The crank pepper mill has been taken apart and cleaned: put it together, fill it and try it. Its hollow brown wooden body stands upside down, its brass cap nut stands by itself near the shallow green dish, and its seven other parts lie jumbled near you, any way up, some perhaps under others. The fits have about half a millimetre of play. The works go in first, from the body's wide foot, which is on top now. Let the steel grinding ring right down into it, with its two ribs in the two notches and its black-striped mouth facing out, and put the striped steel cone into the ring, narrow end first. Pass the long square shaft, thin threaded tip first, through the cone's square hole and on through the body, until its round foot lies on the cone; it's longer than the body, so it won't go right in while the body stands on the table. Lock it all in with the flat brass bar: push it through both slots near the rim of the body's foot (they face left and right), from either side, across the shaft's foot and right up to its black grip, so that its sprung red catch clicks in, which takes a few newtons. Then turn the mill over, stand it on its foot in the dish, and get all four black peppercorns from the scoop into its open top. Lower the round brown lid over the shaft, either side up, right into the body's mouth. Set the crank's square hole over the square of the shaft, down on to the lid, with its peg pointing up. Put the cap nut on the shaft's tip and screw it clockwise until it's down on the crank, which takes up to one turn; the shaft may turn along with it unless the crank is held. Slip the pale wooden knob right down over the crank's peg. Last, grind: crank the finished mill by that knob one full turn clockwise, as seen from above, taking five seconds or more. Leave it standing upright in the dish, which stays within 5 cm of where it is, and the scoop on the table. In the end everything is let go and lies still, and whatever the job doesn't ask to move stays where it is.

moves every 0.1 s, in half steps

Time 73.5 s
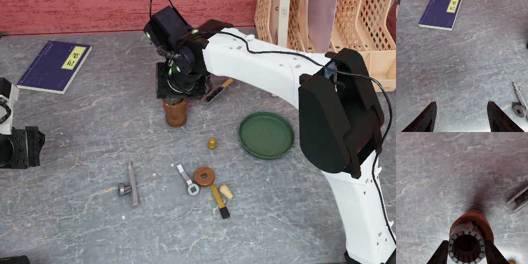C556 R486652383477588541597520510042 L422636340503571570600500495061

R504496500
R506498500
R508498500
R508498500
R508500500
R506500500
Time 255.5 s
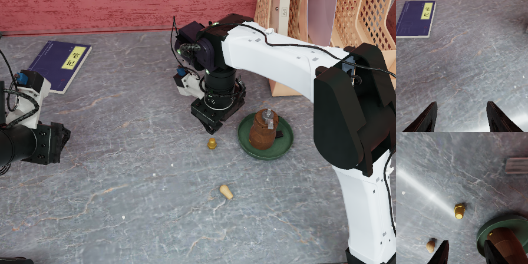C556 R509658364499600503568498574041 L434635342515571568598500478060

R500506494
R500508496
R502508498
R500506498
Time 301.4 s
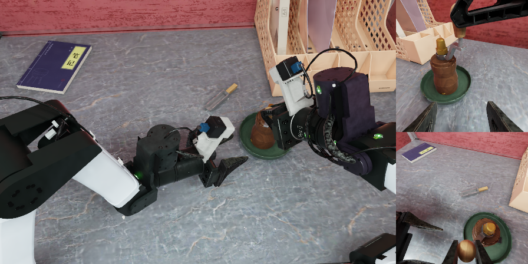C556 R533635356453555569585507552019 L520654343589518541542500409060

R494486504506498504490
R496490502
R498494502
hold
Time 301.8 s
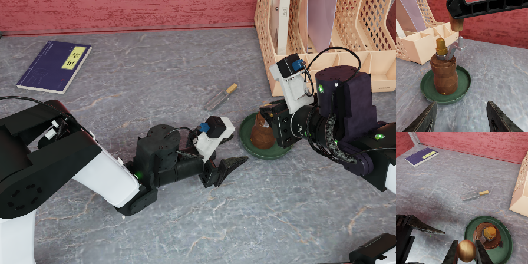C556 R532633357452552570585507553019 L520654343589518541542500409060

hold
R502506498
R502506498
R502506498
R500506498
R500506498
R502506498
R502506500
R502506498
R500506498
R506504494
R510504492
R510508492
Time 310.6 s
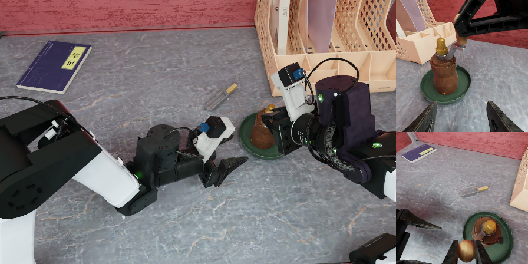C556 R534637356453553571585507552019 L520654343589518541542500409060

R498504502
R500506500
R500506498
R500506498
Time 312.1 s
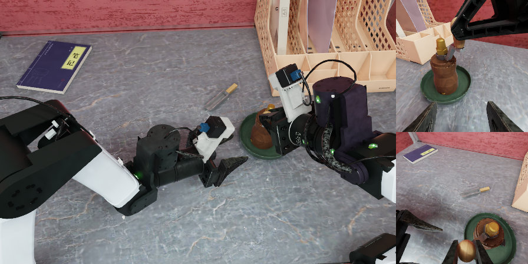C556 R533638356452552570585508552019 L520654343589518541542500409060

R492496506
R488494507
R488494507
R485494511500498500490
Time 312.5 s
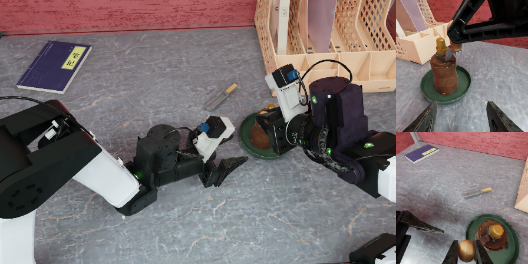C556 R531638357451552570584508554019 L520654343589518541542500409060

R487492513
R487492513
R487492513
R487492515500500500490
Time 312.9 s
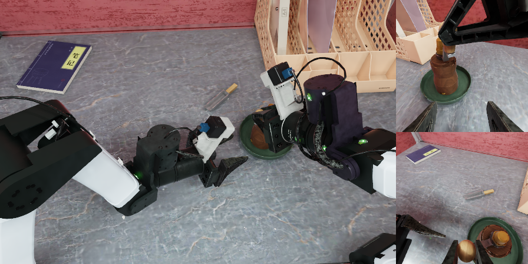C556 R529638358450552569584508554019 L520654343589518541542500409060

R489492515
R489492517
R489492517
R489492517
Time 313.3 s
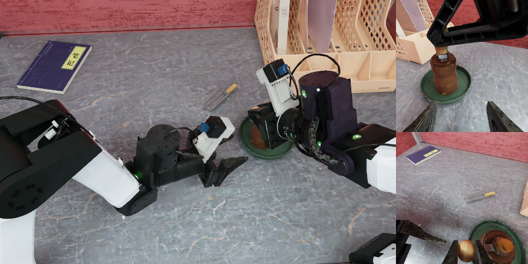C556 R527638360449552569583508555019 L520654343589518541542500409060

R491492518
R493492520
R493492520
R493492520
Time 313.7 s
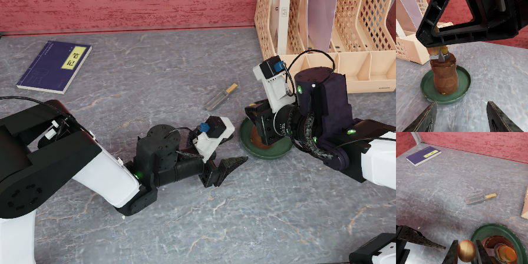C556 R526638362449552569583508555019 L520654343589518541542500409060

R493492522
R495492522
R495492522
R497492522
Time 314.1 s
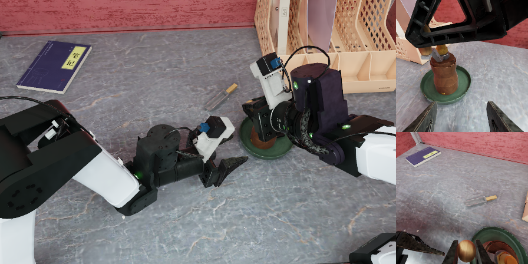C556 R525639364449552569583508555019 L520654343589518541542500409060

R499492524
R499492526500504498490
R501492526
R501492524
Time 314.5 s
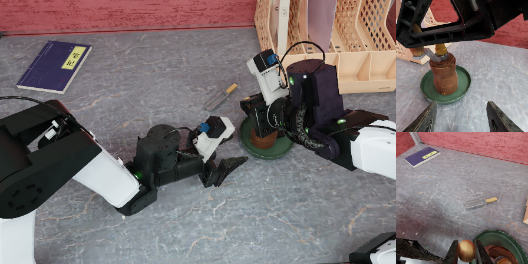C556 R524639366449552569583508555019 L520654343589518541542500409060

R503492526502506498490
R505492526502506498490
R507492528502506498490
R509492528502506498490
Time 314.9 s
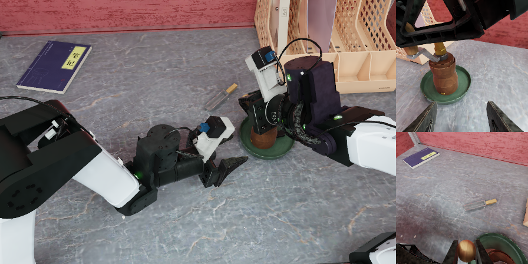C556 R524639368450552569584508554019 L520654343589518541542500409060

R511492531502508498490
R511492529500508498490
R513494529500508498490
R515492529500508498490
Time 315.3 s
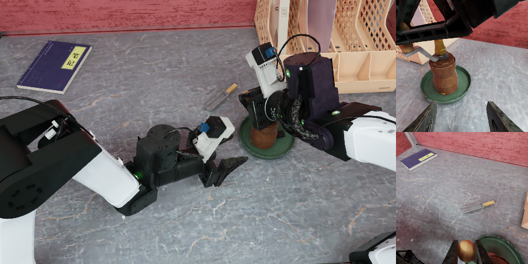C556 R524639370451552570584508553019 L520654343589518541542500409060

R515494529500508498490
R515494529500508498490
R515494527502508498490
R517494527502508498490
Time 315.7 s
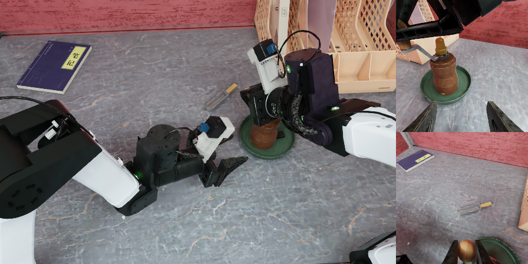C556 R525638372452552571585508551019 L520654343589518541542500409060

R519494527500508498490
R519494529500510498490
R519494527500508498490
R519496525500508498490
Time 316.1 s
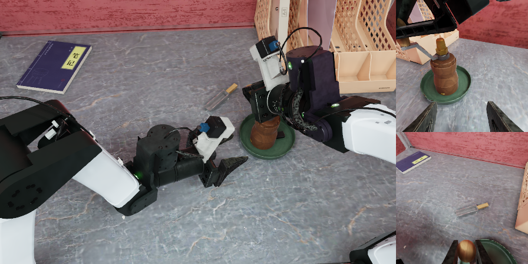C556 R526638374454552572586508550019 L520654343589518541542500409060

R521496525500510498490
R523498525500510498490
R523498525500510498490
R525498523500510498490
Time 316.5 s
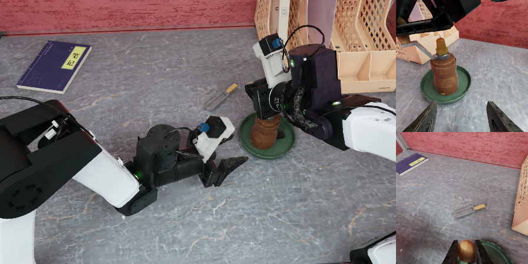C556 R528638376455551573587509548019 L520654343589518541542500409060

R525500523500510498490
R527500521498510496490
R527502521498510496490
R529504519498510496490
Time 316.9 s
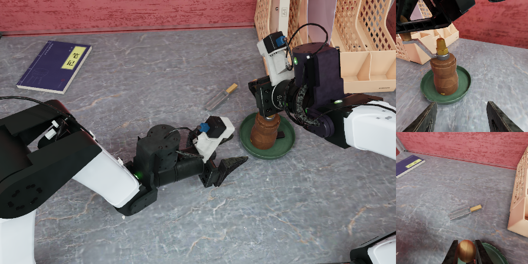C556 R530638378457551574588509546019 L520654343589518541542500409060

R529504517498510496490
R529506515498510496490
R529506515496510496490
R529508511496510496490
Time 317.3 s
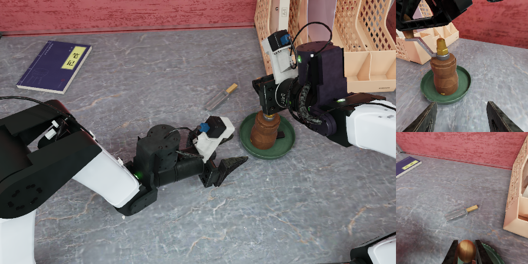C556 R532638379458551575590509544019 L520654343589518541542500409060

R532510510494510496490
R532510508494510496490
R532512508494510496490
R532512504494510496490
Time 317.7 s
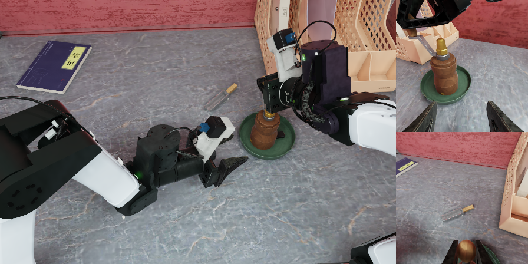C556 R534638380460551576591509541019 L520654343589518541542500409060

R532512502494510496490
R532512500494510496490
R534514498494510496490
R534514494494510496490
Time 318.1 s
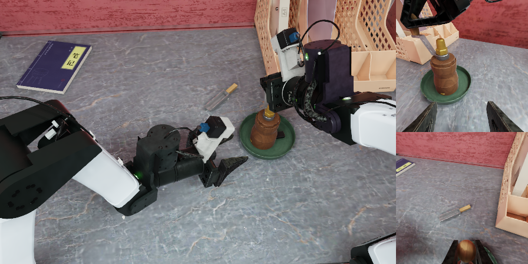C556 R536638380462551577591509540019 L520654343589518541542500409060

R536514492492510496490
R537514490492510496490
R535516490492508496490
R535516488492508496490
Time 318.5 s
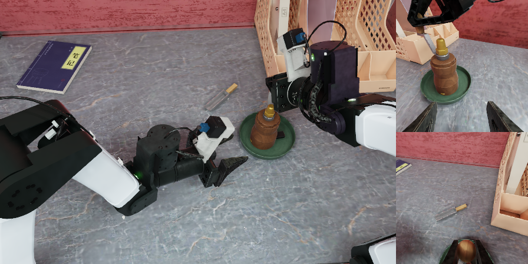C556 R539638380464551578592509537019 L520654343589518541542500409060

R533516486492508496490
R531518483490508494490
R529520481490506494490
R529516481490506496490
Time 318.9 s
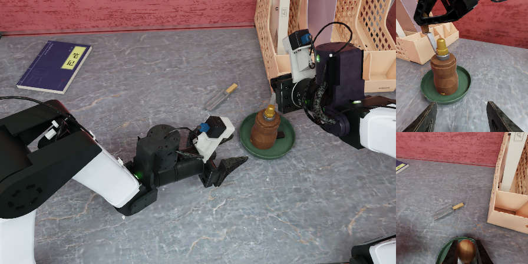C556 R542638379466551579593509535019 L520654343589518541542500409060

R527510483492506496490
R523506487494506496490
R516500491496504496490
R516502493
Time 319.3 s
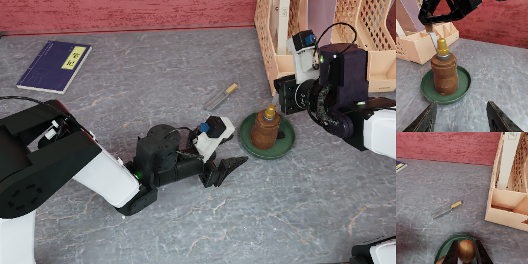C556 R543638378466551579594509534019 L520654343589518541542500409060

R516502493
R514502495
R514502495
R514502495
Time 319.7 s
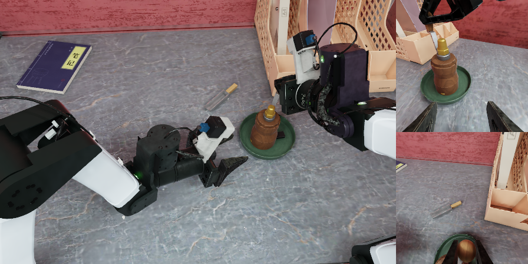C556 R544638378467552579594509534019 L520654343589518541542500409060

R514502495
R512502495
R508502496
R504502498
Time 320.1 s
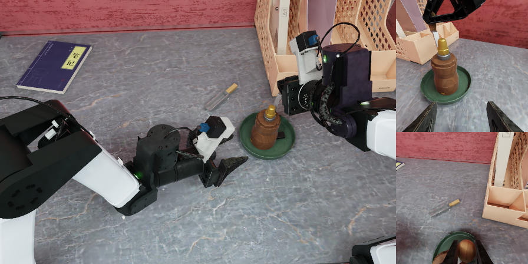C556 R545638378468553579594508532019 L520654343589518541542500409060

hold
hold
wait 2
R500506498
R502510496
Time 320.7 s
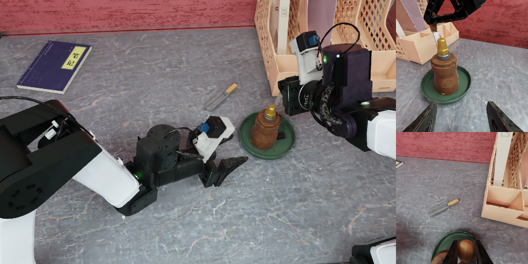C556 R545638378469553579594507532019 L520654343589518541542500409060

R504512492498500500490
R506512490
R509512488496502500490
R511512487
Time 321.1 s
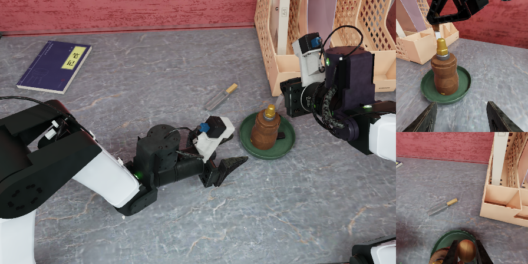C556 R547638377470552580595507531019 L520654343589518541542500409060

R511512485
R511512485
R509512484494502500490
R509512484
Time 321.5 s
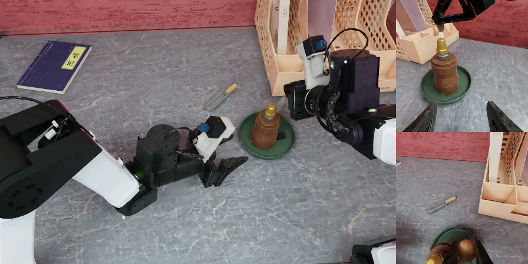C556 R548638375470553580595507530019 L520654343589518541542500409060

R509514482
R509514482
R509514482
R507512482
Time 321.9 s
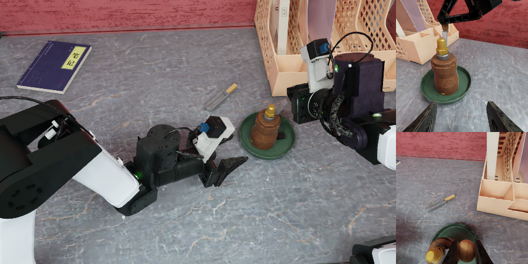C556 R550638373471553580595507530019 L520654343589518541542500409060

R507512480
R505512480
R505512480
R503512482
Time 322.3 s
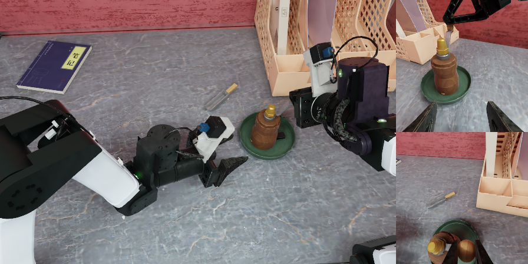C556 R550638370471553580595507530019 L520654343589518541542500409060

R503512482
R503512482
R501512480
R501512480
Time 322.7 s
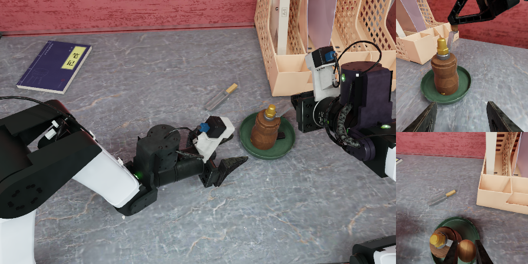C556 R551638368471553580595507530019 L520654343589518541542500409060

R499512480
R499512482
R499510482496498500490
R497510482
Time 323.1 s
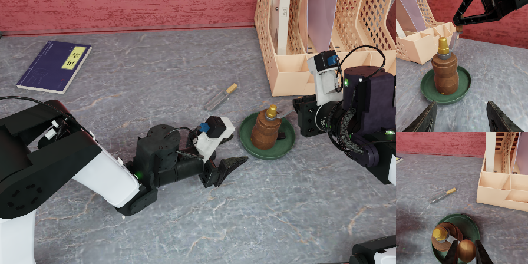C556 R551638365471553580595507530019 L520654343589518541542500409060

R493510482496496500490
R491508482496496500490
R489508481496494500490
R489508481496494500490
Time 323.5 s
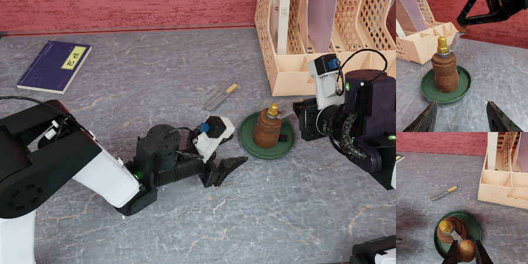C556 R551638363470553579595508531019 L520654343589518541542500409060

R489508481498494500490
R485508481498492500490
R483506483498492500490
R483506483498492500490
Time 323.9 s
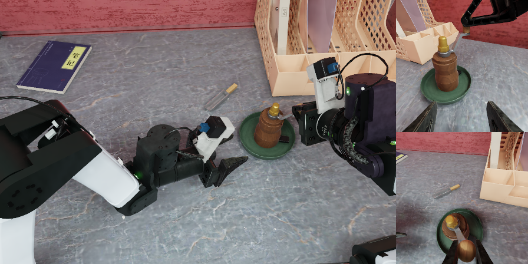C556 R550638361469553579594507533019 L520654343589518541542500409060

R483504485498492500490
R483504485498492502490
R481504485498492502490
R481502487498492502490
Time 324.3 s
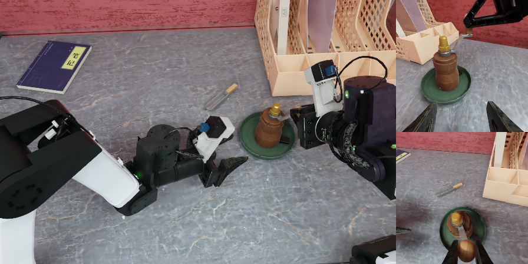C556 R549638359467554578593507535019 L520654343589518541542500409060

R479502487500490502490
R479502489500490502490
R477500489500490502490
R475500489500490502490
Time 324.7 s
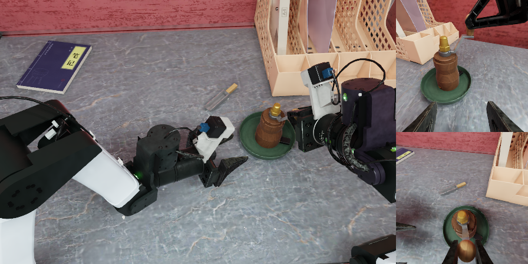C556 R547638358465554577593507537019 L520654343589518541542500409060

R474498491502490502490
R474496493502490502490
R474494495504490502490
R474492497504490504490
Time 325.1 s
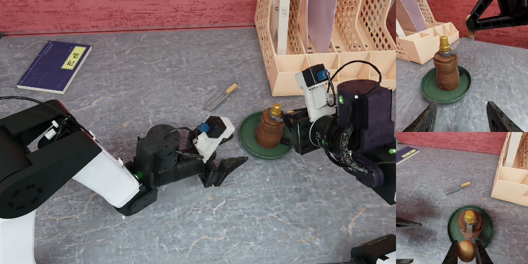C556 R544638356462554576591507541019 L520654343589518541542500409060

R474492497504490504490
R472490499506490504490
R470488499506490504490
R470488501506490504490
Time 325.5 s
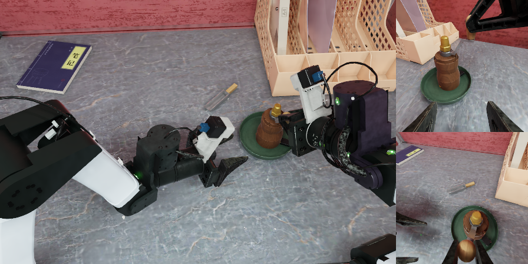C556 R542638356460553574590507543019 L520654343589518541542500409060

R472488503506490504490
R472488505506490504490
R470488507506490504490
R468488506506490504490
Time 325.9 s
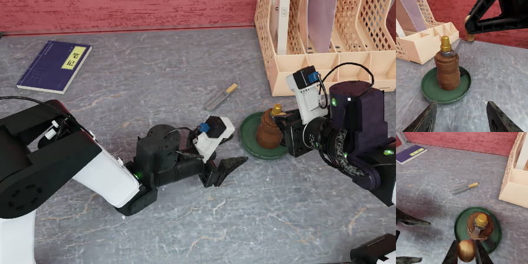C556 R540638355458553574589507546019 L520654343589518541542500409060

R468488506504490504490
R468486508504490504490
R468486508504492504490
R467484510504492504490
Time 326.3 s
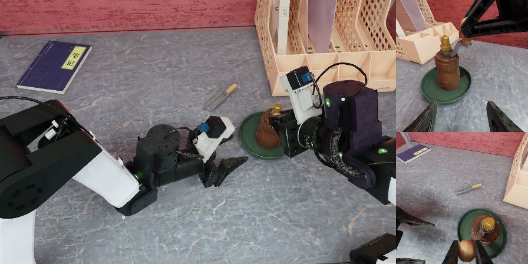C556 R537638355456553572587507549019 L520654343589518541542500409060

R467484510504492504490
R471482513504494504490
R471484513504494504490
R471484513504494504490
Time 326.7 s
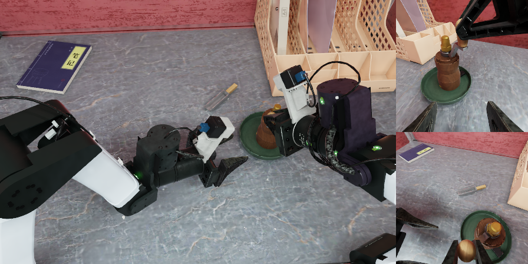C556 R535638356454553571586507551019 L520654343589518541542500409060

R471482515504494504490
R471482517504494504490
R471482517504494504490
R471484517506494504490
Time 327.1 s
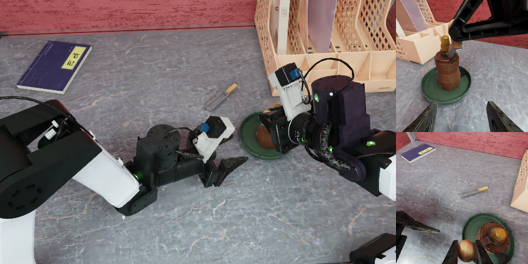C556 R533638357453553571585507552019 L520654343589518541542500409060

R471484517506494504490
R471484517504496504490
R471484519504496504490
R473484519504496504490
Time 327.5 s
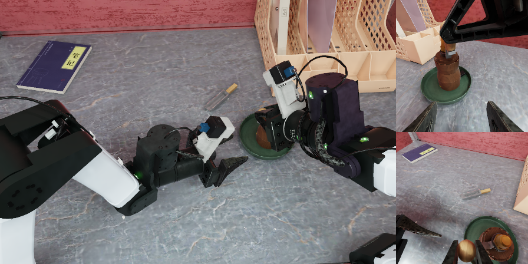C556 R531639359452553570585507553019 L520654343589518541542500409060

R475486519
R477488515502498502490
R479490513
R481492511500498502490
